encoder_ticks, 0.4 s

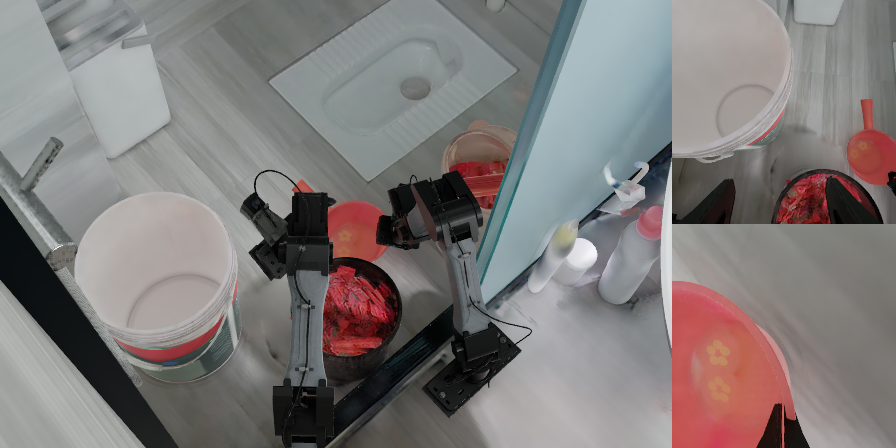R joints -22 132 52 16 -7 26, 386 -351 67, 46 -5 -89, -65 -70 -30, 3. L joints -42 107 114 -68 -30 -40, 382 -13 471, 66 9 -75, 12 -99 -1, 62. Camera -224 349 1874, 35 -31 -89, -66 -75 0
1800,3547,2645,2226,1963,2346,3,1569,3260,3349,1277,1702,1589,62

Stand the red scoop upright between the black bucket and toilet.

1800,3548,2645,2222,1960,2345,40,1569,3260,3349,1277,1702,1589,61
